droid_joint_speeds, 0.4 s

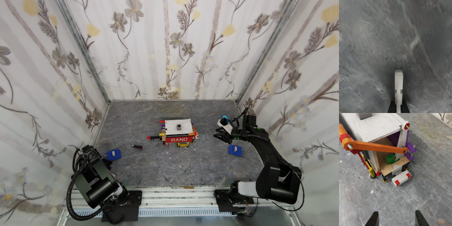R joints -12 78 55 -43 -51 -61, 309 -235 176, 40 71 -57, 87 -49 1, 39. L joints 43 77 35 -49 2 -27, 130 424 14, -1 -4 -100, 93 -36 0, 6. Camera -127 63 893, 64 -2 -77, -1 -100 1

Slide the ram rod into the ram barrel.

[0.00, 0.00, 0.00, 0.00, 0.00, 0.00, 0.59, 0.00, -0.12, 0.18, -0.31, 0.01, 0.00, 1.00]
